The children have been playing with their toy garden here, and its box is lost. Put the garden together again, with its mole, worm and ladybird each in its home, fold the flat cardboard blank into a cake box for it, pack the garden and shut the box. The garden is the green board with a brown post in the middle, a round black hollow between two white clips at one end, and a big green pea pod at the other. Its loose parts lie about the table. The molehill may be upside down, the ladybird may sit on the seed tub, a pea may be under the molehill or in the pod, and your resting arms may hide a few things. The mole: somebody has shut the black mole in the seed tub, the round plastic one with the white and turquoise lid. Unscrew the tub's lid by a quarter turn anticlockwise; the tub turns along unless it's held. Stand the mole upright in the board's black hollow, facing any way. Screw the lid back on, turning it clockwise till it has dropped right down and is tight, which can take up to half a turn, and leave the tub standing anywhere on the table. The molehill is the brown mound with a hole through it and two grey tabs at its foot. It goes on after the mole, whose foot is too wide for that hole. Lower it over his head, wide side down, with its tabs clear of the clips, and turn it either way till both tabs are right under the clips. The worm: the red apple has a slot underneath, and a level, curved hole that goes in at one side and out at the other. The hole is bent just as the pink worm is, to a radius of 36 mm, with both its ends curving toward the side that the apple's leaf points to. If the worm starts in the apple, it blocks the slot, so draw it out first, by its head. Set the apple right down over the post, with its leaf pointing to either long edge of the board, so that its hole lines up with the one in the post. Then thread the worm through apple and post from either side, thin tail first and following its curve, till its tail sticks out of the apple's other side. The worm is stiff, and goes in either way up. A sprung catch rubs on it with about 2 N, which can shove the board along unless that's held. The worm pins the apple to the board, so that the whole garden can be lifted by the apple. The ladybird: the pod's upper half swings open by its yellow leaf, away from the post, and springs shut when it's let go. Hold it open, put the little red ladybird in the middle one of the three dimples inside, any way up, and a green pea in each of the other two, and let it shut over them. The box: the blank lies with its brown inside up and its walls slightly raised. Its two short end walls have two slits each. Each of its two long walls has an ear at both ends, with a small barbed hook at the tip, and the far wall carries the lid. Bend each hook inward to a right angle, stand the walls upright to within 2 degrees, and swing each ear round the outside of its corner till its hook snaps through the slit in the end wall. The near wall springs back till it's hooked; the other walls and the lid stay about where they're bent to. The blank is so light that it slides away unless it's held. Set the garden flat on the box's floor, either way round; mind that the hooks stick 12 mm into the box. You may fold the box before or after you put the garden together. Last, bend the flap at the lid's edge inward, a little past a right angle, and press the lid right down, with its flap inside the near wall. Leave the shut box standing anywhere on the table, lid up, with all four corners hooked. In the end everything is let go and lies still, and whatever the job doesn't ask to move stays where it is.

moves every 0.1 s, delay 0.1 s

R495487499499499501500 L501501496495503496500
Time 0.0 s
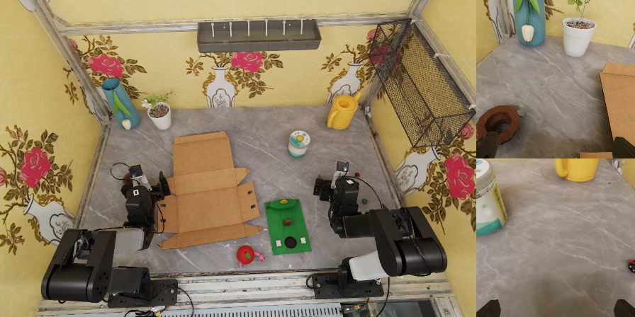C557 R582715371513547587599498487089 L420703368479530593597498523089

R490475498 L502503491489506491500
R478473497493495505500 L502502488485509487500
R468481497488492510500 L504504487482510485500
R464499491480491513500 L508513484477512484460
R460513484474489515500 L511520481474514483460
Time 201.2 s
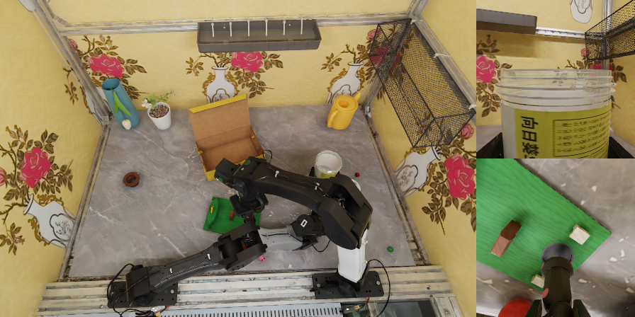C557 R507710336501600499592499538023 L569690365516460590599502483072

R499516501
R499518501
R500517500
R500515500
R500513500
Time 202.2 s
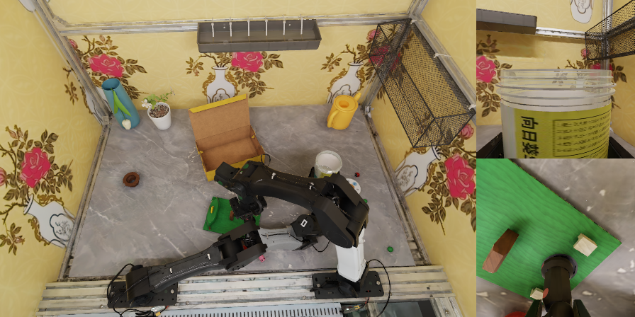C557 R506715336502600499592499538023 L569690365516460590599502483072

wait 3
R502501500
R503502501
R503501501
R503501501
R503501501500500500514
R503501501500500500513
R502501501500500500509
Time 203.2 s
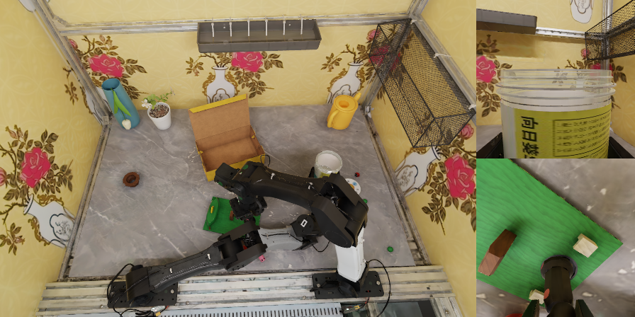C557 R507716336503600498592498538036 L569690365516460590599502483072

R500498503
R500498503
R500498502
R498483501
R498468500
R506454512
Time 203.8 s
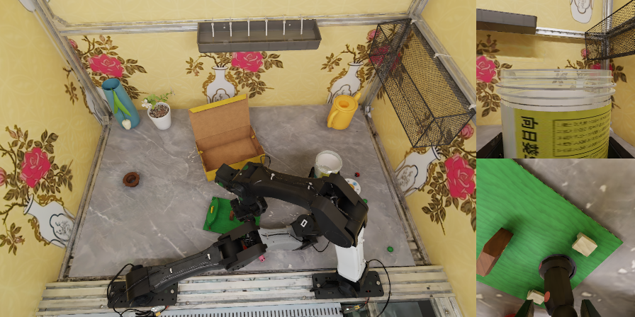C557 R507714336503600498592498538036 L569690365516460590599502483072

R515447522
R527459530
R534472531
R535483529
R524488519500496499500
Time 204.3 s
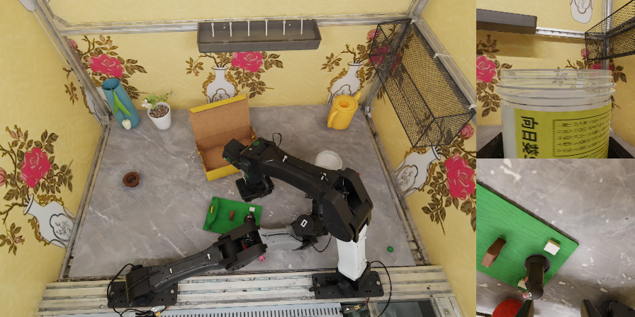C557 R513703347501600499594499535036 L569690365516460590599502483072

R520489522501496500500
R521490526500496500500
R525490533501496500500
R521494527
R522497525499497499500
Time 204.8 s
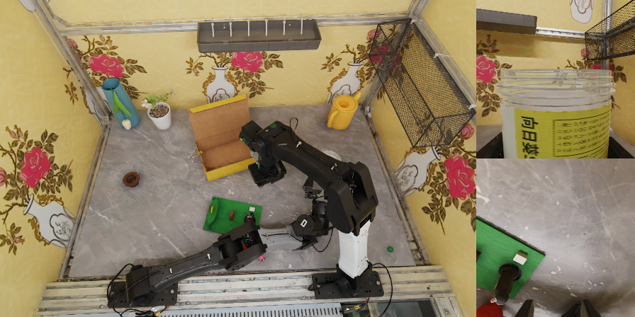C557 R522700359500600500594500535036 L569690365516460590599502483072

R522497526498496499500
R524495533499496499500
R521496525
R523497523499498499540
R524497522498499499540
